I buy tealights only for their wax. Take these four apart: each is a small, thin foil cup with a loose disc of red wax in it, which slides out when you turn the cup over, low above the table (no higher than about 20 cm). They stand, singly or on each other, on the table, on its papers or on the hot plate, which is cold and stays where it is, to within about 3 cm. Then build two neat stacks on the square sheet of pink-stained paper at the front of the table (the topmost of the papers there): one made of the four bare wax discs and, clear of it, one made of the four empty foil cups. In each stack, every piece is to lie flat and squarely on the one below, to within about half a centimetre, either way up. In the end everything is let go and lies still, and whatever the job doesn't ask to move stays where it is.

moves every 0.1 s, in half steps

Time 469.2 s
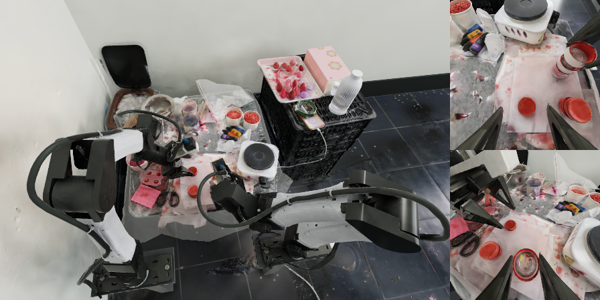C557 R492677338459551576588499548036 L472682352568572510517497402063

R494512487500496500500 L500512494
R500516494 L503524495
R506522500497502497500 L506530497
R506522500 L509530498
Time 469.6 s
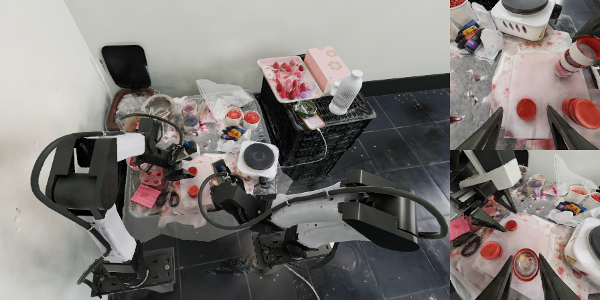C557 R492678337458550576588500548036 L472686352569572510517498401063

R503520500 L507528499
R503516500 L504522499
R503512500 L504516499
R504512499 L501508499
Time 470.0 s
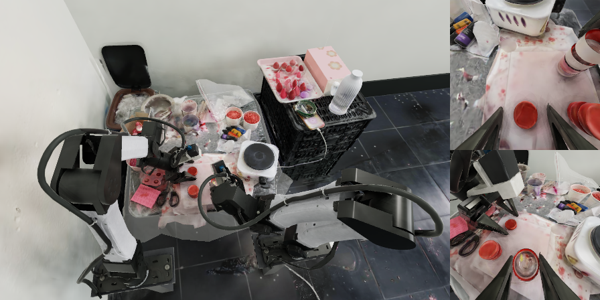C557 R492678337458550576588500548036 L473690351569572510517497402063

R503510500
R503510500
R501508499
R501506499
